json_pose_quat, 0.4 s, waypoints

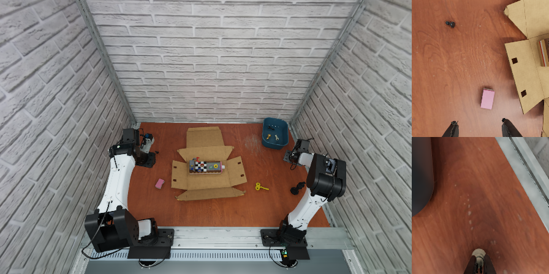R 427 -470 26, 53 -26 -81, -43 -90 1, 8. L 294 328 203, 41 -7 -91, -18 -98 -1, 38. Camera -124 64 901, 63 -1 -78, 0 -100 1
{"right": {"position": [0.427, -0.470, 0.026], "rotation": [0.072, 0.927, -0.211, 0.301], "gripper": 0.008}, "left": {"position": [0.294, 0.328, 0.203], "rotation": [0.015, 0.974, -0.087, 0.210], "gripper": 0.038}}

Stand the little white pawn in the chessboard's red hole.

{"right": {"position": [0.425, -0.461, 0.057], "rotation": [0.069, 0.928, -0.209, 0.300], "gripper": 0.005}, "left": {"rotation": [0.016, 0.973, -0.086, 0.212]}}
